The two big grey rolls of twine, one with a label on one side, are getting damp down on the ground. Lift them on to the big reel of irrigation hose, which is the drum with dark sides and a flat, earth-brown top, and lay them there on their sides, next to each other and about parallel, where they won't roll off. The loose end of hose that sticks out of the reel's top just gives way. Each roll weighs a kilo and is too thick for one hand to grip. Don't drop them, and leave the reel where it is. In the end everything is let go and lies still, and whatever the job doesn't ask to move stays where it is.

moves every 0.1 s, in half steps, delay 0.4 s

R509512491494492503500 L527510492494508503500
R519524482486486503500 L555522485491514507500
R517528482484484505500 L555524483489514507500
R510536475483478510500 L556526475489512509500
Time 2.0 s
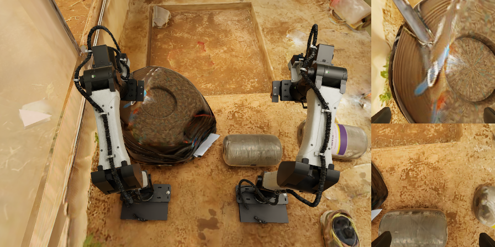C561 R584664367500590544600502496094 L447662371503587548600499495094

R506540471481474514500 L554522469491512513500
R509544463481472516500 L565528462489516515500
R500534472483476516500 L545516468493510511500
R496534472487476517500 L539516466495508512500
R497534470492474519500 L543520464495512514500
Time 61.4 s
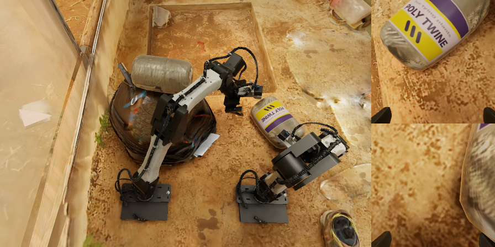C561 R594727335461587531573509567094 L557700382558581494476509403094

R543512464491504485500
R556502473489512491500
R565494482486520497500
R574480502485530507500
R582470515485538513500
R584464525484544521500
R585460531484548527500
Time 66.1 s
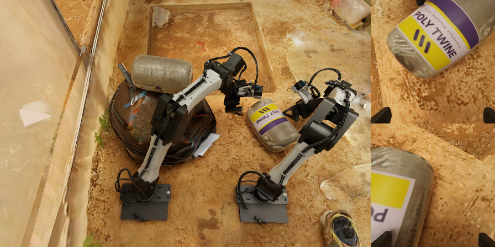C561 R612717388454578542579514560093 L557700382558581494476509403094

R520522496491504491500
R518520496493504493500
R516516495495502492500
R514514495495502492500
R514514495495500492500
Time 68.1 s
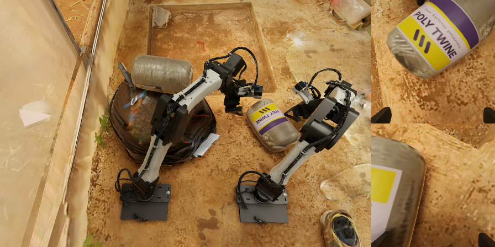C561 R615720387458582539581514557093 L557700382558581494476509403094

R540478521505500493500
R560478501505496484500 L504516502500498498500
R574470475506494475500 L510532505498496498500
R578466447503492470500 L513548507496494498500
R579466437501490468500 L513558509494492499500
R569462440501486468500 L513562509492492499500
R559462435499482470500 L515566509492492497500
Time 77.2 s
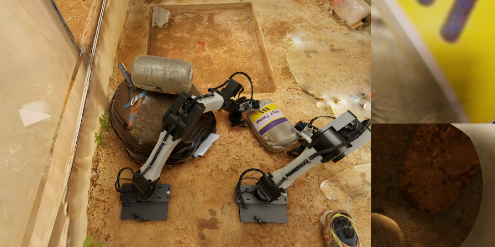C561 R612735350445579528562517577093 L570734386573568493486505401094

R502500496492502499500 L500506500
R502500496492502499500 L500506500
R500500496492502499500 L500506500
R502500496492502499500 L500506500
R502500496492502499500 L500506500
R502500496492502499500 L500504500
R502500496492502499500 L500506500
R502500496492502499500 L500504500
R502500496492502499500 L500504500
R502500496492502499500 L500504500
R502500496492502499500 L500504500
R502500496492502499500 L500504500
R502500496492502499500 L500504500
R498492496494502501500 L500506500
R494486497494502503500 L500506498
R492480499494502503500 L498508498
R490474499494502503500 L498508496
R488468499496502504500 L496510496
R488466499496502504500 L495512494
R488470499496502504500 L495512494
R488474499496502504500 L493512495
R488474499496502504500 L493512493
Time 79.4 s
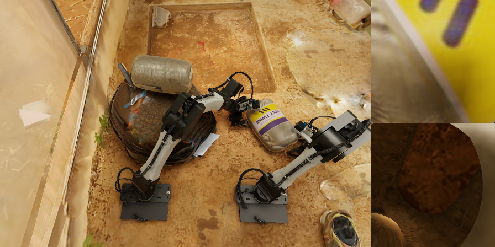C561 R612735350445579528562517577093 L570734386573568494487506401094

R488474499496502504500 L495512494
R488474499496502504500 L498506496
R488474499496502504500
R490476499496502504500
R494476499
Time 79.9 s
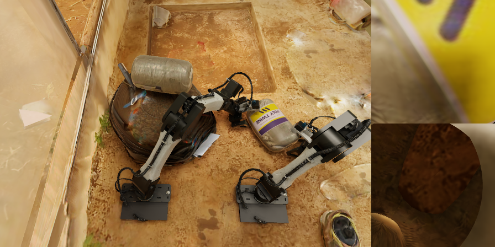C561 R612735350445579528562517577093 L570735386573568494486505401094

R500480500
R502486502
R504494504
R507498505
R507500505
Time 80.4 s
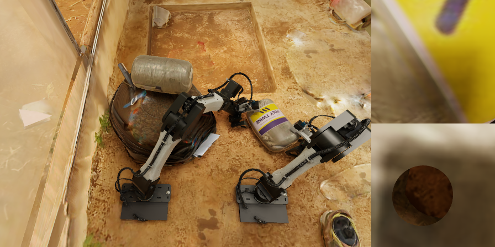C561 R610733349443578526562520576093 L569735386573568493486505401094

R507500505
R504500504
R504502502
R502502502
hold
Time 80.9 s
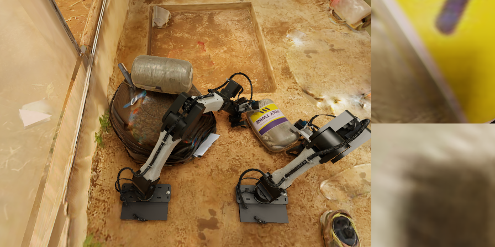C561 R610732349443578526562520576093 L569735386573568493486505401094

hold
R493502511504500502500 L507502493496502500500
R485504517508500503500 L517500488496504498500
R484502523510500505500 L520498478494506497500
R486500523512502505500 L524496472492508497500
R490500519510504505500 L527496467492510495500
R491502517508504503500 L527496464492510495500
R491502513506504503495 L527492469493508495495
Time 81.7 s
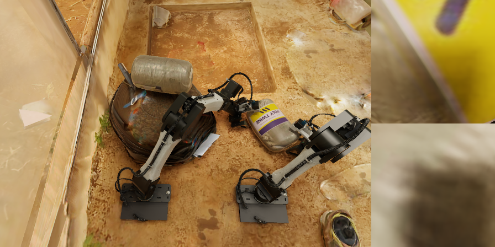C561 R610732350442577526561520577093 L569735386573568494486505401094

R493504511506504503495 L526490476495508494495
R493504509504502502495 L524488480497508494495
R493504509504502502495 L525488482497508494495
R493504509504502502495 L524488480497508494495
R493504509504502504495 L524488478497508494495
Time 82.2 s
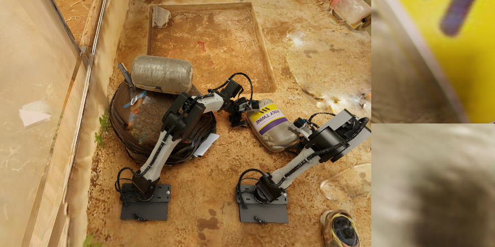C561 R609731351442576528561519577091 L570735386573568494488505401091

R491502509504504504495 L524488478497510494495
R491502509504504504495 L524488476495510494495
R489502509507504505495 L524488474495510494495
R489500509507504505495 L524488474495510494495
R489500509507502505495 L522488474495510494495
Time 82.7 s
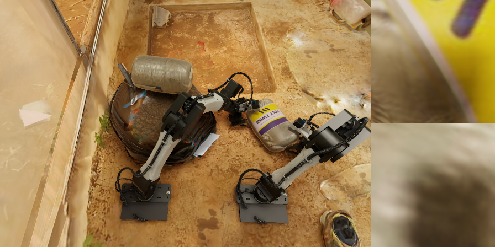C561 R609732351443577527561519577085 L570735387573568496489506401083

R487500509507502505495 L524488474493510495495
R487500509507502507495 L522488474493510495495
R485498509507504507495 L524488474493510495495
R485498509507504507495 L524488472493510493495
R483498510507504507495 L524488472493510493495
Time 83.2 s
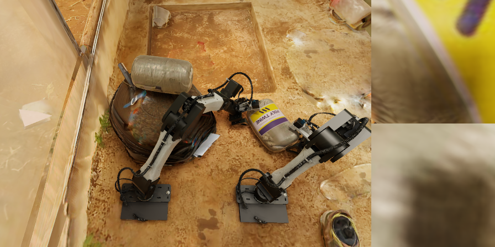C561 R610732351443578527561518577080 L570735387573568496489507401079

R483498510507504507509 L524488472493510493495
R483496512507502509495 L526488472493510493495
R481496510507502509495 L524488472493510493495
R483496510507502509495 L526488472493510493495
R481496510507504509495 L525486470493510493495
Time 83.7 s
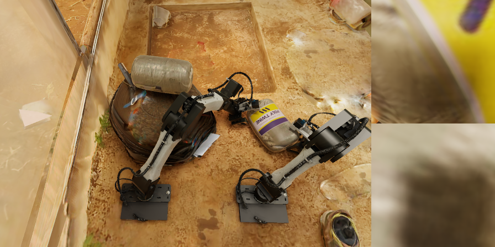C561 R610732351444579527561518577075 L569735388573569496489507401076

R481496510507504509495 L526488472495510492495
R481496510507502509495 L528486471495510492495
R479496512507502511509 L527486469495510492495
R479494512507502511500 L526486472495510492495
R479494512507502511500 L528486471495510492500
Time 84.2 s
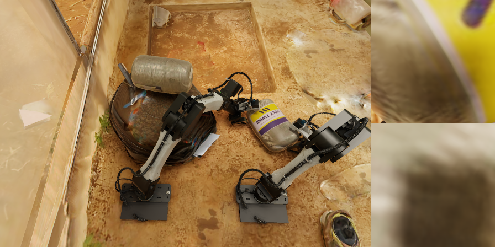C561 R611733351445579526562517577072 L569735388572569496489506401070

R479494512507502511500 L528486471497512490500
R479494512507502511500 L528486471497512490500
R477488518509504513500 L533474467497516486500
R476482526511506515500 L539462460498518482500
R469472531516508519500 L546448454500524478500
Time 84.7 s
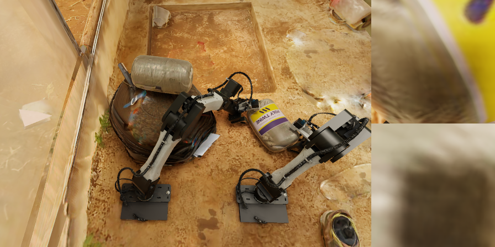C561 R611733351445579527562517577071 L569735388572569496490506401065

R459464534518510525500 L553434445500528474500
R453456532518512526500 L551424445502528474500
R444446529521514528500 L549414445504530472500
R438442524521516528500 L541410442506530473500
R431438520521516528500 L535404439504532476500
R423434515523516530500 L526398435506532479500
R419434511523516532500 L518390432506532481500
R427442516521514532500 L520390432504532480500
R431442520523514532500 L520384434506530479500
R438442524523514532500 L523380438508530477500
R438440522525514530500 L525378438510530475500
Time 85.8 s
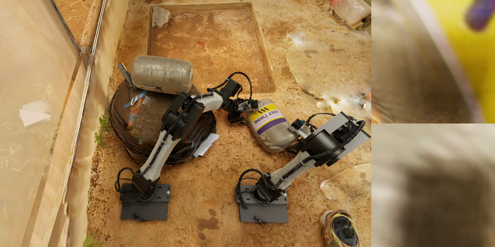C561 R607730349448580529565515575071 L568735387571570495487506401064

R442442527525514530500 L529376439510530473500
R446442527525514530500 L531376443511532471500
R446442529525516532500 L531376443511532471500
R446442527525516532500 L531374443511532471500
R448444529525516532500 L533378443510532471500
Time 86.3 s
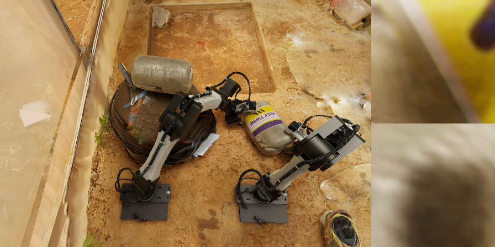C561 R602728346448580530566515573071 L563735385567574493485504401064

R450446530525514530500 L535380445510530471500
R453446532525514530500 L535382445510530471500
R455448534525514530500 L537382445510530471500
R459450534525512530500 L539384446509530469500
R459450536525512530500 L541384446509528469500
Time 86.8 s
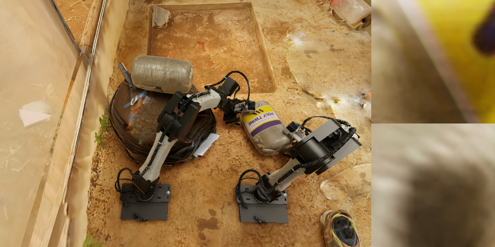C561 R600726344449580532567515572071 L562733384566575492484504401064

R461452536525512530500 L542386448509528469500
R461452536525512530500 L542386448509528469500
R461452536525512530500 L541386446509528469500
R461452536525512530500 L541386446509528469500
R461452536525512530500 L542386448509528469500
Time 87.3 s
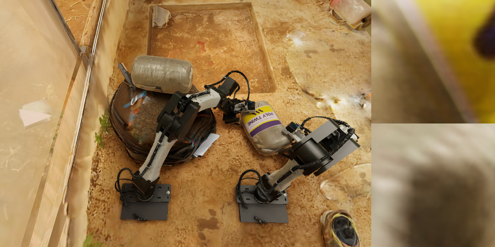C561 R599726343449580532568515572071 L561732384565576492483504402064

R461452538525512530500 L544386448509528469500
R461452538525512530500 L544386448509528469500
R465458537529516528500 L547384460515532469500
R469464537532518525500 L552382469519536470500
R461466538538524527500 L546382470522542474500
R459466542544526526500 L544384470522544476500
R447448541548526526500 L525374460522544476500
R439432537550524526500 L505366445520540476500
R449430539546518524500 L507374439514536477500
R448398543546512526500 L498342436514532475500
R460406546541510529500 L508356435510530475500
R445378541539506531500 L494346428506526477500
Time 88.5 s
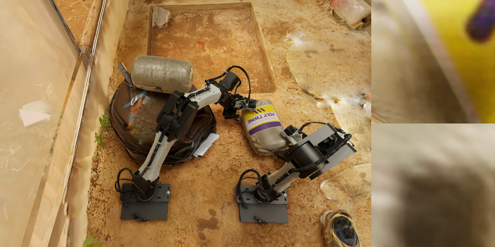C561 R594727342450575542574512567071 L560727386563577493473514405064

R453394540537506531500 L500374426502526480500
R441374541537504531500 L487358425502524480500
R452392542537504529500 L498378426500524480500
R440372543539504531500 L486358427502524482500
R451390540537506529500 L498376426502526482500
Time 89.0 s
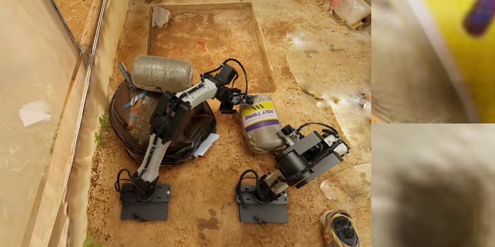C561 R589720342450571549575507566071 L556715387564577498470522407064

R441368539535506529500 L490354427502526482500
R451384540535506529500 L500370428502526482500
R441362539534506527500 L488348427503526484500
R451382536533506529500 L495368424500526482500
R439364535533506529500 L483352421501526484500
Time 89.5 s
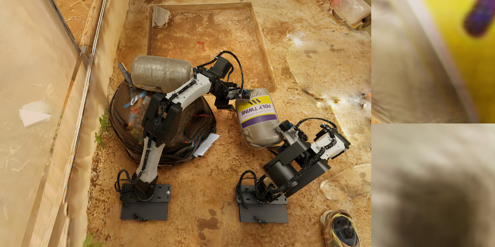C561 R583710343448569551574506567071 L550704387564577500471524407064

R449384535533504529500 L491374418499524484500
R437366534533504527500 L479358418499524486500
R449384533533504527500 L489376417499524484500
R437368532534500525500 L472362414499522486500
R447388533534500525500 L484384413497522484500
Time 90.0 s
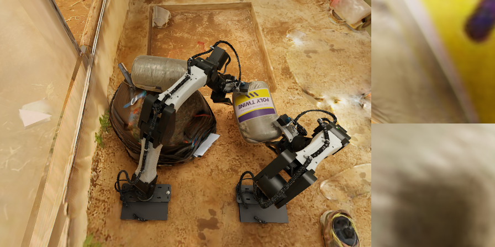C561 R578699343449569552574504567071 L545693387562578502470526408064

R435372532534498525500 L468368410497522486500
R449390533536498525500 L480384411497522484500
R438376530536494523500 L464372405496520482500
R450394528536494521500 L478394406494520482500
R438380528538492519500 L459380401496518482500
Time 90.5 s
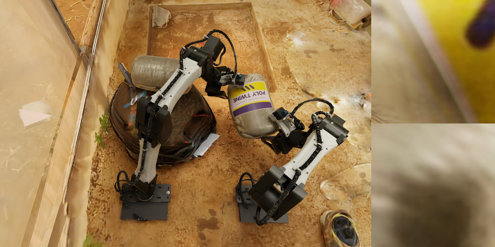C561 R571689343449569552574504567071 L539682387560580504470527408064

R452394528538494519500 L475390404496520482500
R448390527539490515500 L463388395496516480500
R460406528537492515500 L477402400496516480500
R454398526539488513500 L462402393494512480500
R458400526539488511500 L465408395494512480500
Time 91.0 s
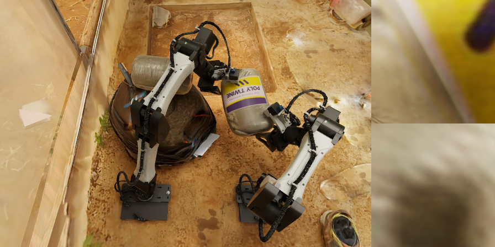C561 R564680342447568551572505569071 L531673386558581505470527408064

R452394522541484510500 L450414386490508481500
R449396518543482508500 L445420380488504481500
R456402520543484508500 L451430382486504481500
R462406523543484508500 L458436385486504481500
R468412529543486510500 L468442392486504479500
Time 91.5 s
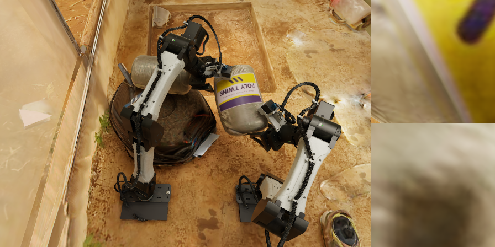C561 R557674339445567549570506571071 L523664382559580510473531409064

R473416533543486508500 L473450398486502479500
R475418538543486508500 L477454404486504479500
R482420542545488508500 L488454413488506479500
R484420546547490510500 L493454416488506479500
R486422545547490510500 L493458418488508479500
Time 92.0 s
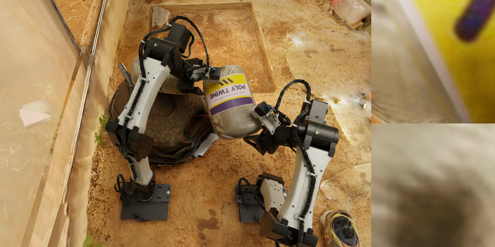C561 R549668334440566545564506576071 L513658375559580514479531407064

R482420546547488510500 L491458416488506479500
R480418546547488512500 L489458417488506479500
R480416546549488512500 L489456417490504479500
R482416546549488512500 L491458418490504481500
R484418548549488512500 L495460422490506481500
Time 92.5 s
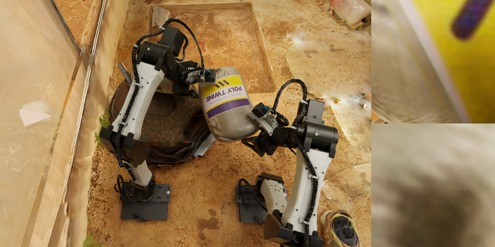C561 R547667332438566542562508578071 L509657371559579515483530406064

R486418551549490512500 L500462428490508481500
R487420553549490512500 L502464432490510481500
R489420553549492512500 L502464432490510481500
R489420553549492512500 L502464432490510481500
R489420553549492512500 L502464432490510483500
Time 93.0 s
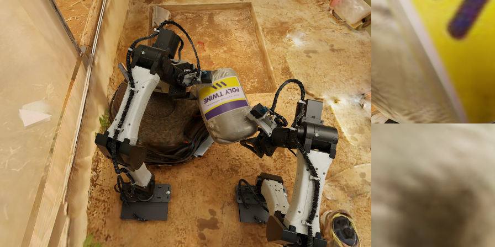C561 R546667331437566540559509580071 L507656369560579516486530406064

R489420553549490512500 L502464432490510483500
R489420553549490512500 L502464432490510483500
R483426556547488512500 L502468430490508475500
R479432556545484512500 L500470426487508467500
R471438557541480512500 L489480417485502463500
R469444557537478515500 L486480413484500459500
R461448554534474517500 L480484405484494459500
R454450552530470523500 L475486402482490457500
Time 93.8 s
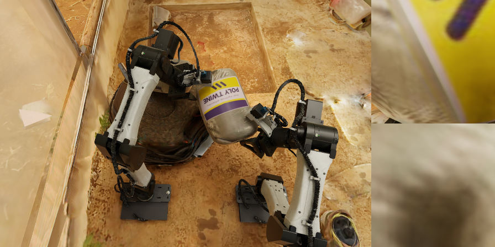C561 R545666330436566539559509580071 L506657368560578515487529405064

R448454549529464528500 L471488394482486459500
R444456547529460534500 L468486392484482459500
R452452550531468533500 L486476407489490465500
R450452551533468537500 L488476405491486469500
R448452549534464539500 L483480401490482473500
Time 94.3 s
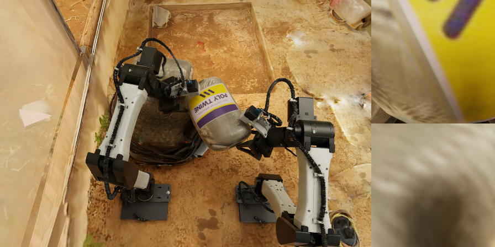C561 R541668328431567527548515586071 L497664360565574516501520402064

R452452548534468539500 L492482406490486473500
R448450551534466541500 L488480409490482477500
R446450549534464545500 L486486409490478481500
R439446556532460547500 L478494408490472483500
R435444564533456551500 L476494412493466485500
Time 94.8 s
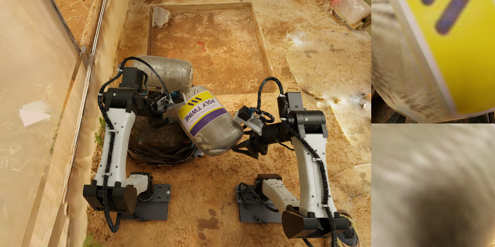C561 R536670327424564511532522592071 L487667351565571526522515404064

R428442577533458551500 L480496428493466487500
R425436589535458551500 L481500441493468487500
R418436598532462549500 L484504459495472484500
R412434600533466551500 L487504471496476482500
R421436583528476550500 L500502476500488482500
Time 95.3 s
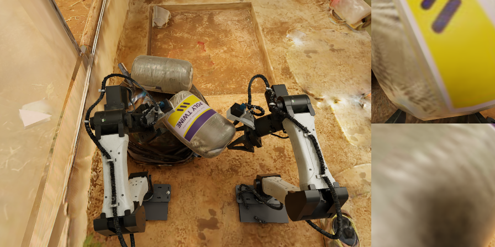C561 R531672331420559491509527596071 L478667343557571541544516412064

R416438578528478548500 L501500488502494480500
R410440578526480546500 L500500500502498476500
R414442572524482544500 L504498504504502476500
R406448571522484540500 L501498508506504473500
R399450565521486538500 L497496510510506473500
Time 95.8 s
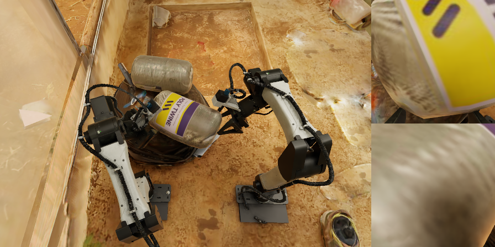C561 R522674344421556474486525596071 L468669342545572553565514425064

R395446557521488536500 L491490511512504475500
R398450547517488535500 L493486509514506477500
R421464533507490530500 L496504500507504483500
R434476528502490528500 L501518494501502490500
R446486523500490526500 L509528489495500490500
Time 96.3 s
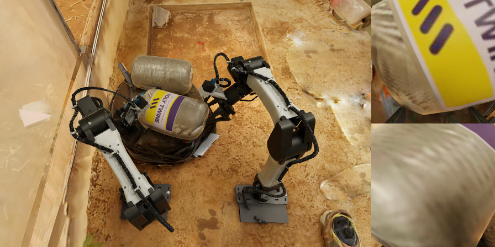C561 R512675355423556469476520595071 L459672347544571555572508431064

R448490521498490524500 L507542485487498491500
R454492522502492522500 L502548482481498494500
R458494524504494520500 L500550480479496494500
R460498524506496518500 L498552478478496496500
R462502525505496516500 L492554479476496498500
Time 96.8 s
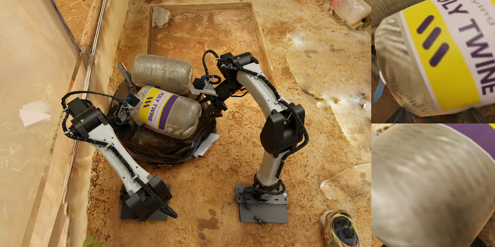C561 R507677358426557465473523594072 L455672350545566560573511432063

R466508525507496513500 L488556479476494500500
R470512527507496511500 L484560479474494502500
R472518527507496507500 L482564477472492504500
R474520528507496505500 L478564478472492506500
R474520528507496507500 L478564478472492506500
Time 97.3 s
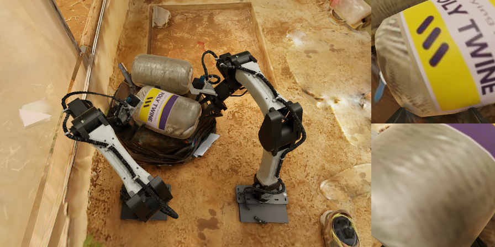C561 R507677358426557463473525593072 L455672350545566560573512432063

R474520528509496507500 L478564478472492506500
R474520528509496507500 L478564478472492506500
R474520528509496507500 L478564478472492506500
R474520528509496507500 L478564478472492506500
R474520528511496507500 L478564478472492506500
R474520528509496507500 L478564478472492506500
R474520528509496507500 L478564478472492506500
R488520521506498501522 L481550472474490506531
R503522516501500494522 L487538465476488506531
R508516517504502496513 L493528461480488504518
R516510521506508497500 L495506462492490505500
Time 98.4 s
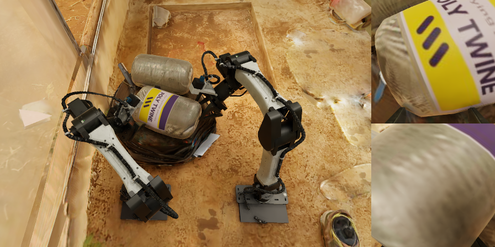C561 R507677358427557463473526593072 L455672350545566560573512432063

R526506526508510499500 L486500457493482513500
R537502531510514499500 L480494450492474523500
R545492532514516501500 L482484449494472527500
R546486526518514502500 L482482449492470529500
R546484520520514502500 L478488454490468527500
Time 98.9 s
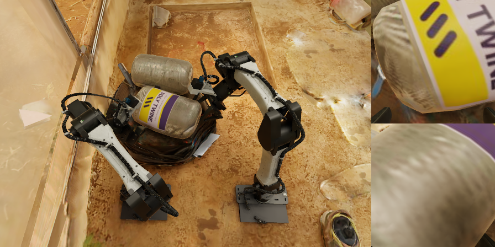C561 R506678358427557463472525593093 L454674350544567560575510434094

R546486518520512502500 L474492456488468525500
R550484518522514502500 L470488456488466525500
R552482520524516502500 L468480459488464525500
R556480517524516502500 L468476459488464525500
R552478518526516502500 L470478460488464523500
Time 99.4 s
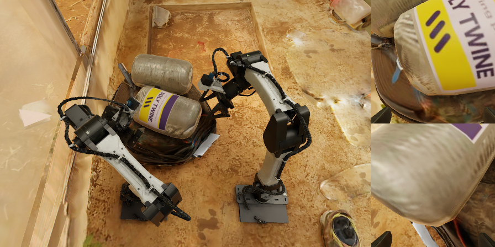C561 R514675361423557471482523595093 L452667346529568568578524442094

R540486519522510500500 L475490462488468519500
R548482516524516500500 L475480462490468521500
R560474517526522500500 L471468464492466523500
R552478516524518500500 L473476466492470519500
R531484515520510498500 L473494470489472513500
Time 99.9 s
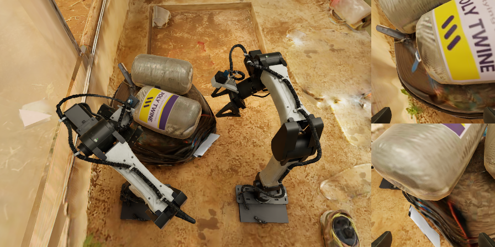C561 R523670362419557485492515598093 L450659343512568572580536453094

R513500515512502497500 L473514472487474507500
R508508517510500497500 L476518474487478507500
R507508515510500497500 L478516474489480507500
R507508515510500497500 L478516474489480507500
R505508516508500497500 L482514477491482507500
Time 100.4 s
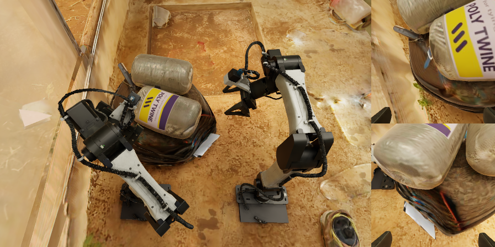C561 R530666362418557498503507600093 L449653341502567575580543459094

R505508514506500497500 L486510481493488507500
R505506510 L491508487495492507500
R505508508 L493506493496494502500
R505508506 L496504498
R504506504
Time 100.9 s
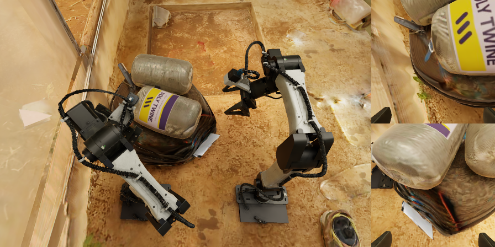C561 R530666362418557499502505600093 L447654339497569572582543462094

R502504502
R500504500
hold
hold
hold
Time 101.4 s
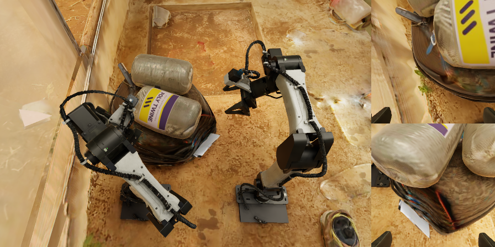C561 R531666363418558500502502600093 L446655338492571570583544465094

L500496502
L500496502
L500496502
L500496502
L500496502
L500496502
L500496504
L500496504
L500498502
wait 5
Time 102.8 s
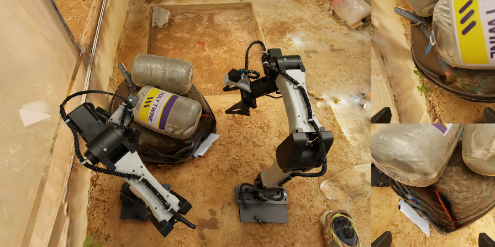C561 R531666364419558500502503600093 L446655338493571570583543465094

hold
hold
hold
hold
hold
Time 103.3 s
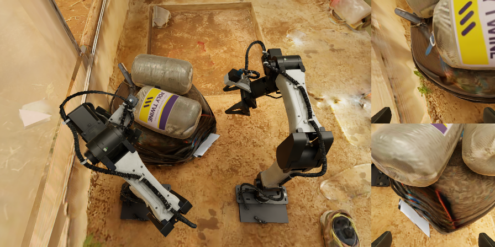C561 R531666364419558500502503600093 L446655338493570571583544464094

done
